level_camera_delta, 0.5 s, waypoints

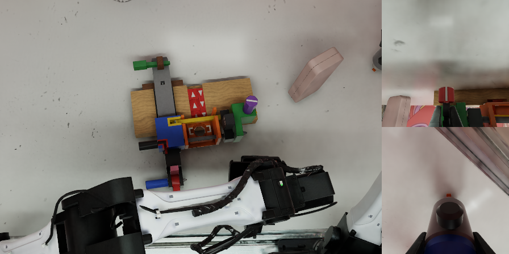R 465 774 427, -1 100 -1, 67 0 -74, 50. L 148 805 188, -1 82 57, -100 -1 0, 7. Camera 854, 4 95 31, 100 -4 0

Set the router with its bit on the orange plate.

R500500500500500500457 L505501504502501499493
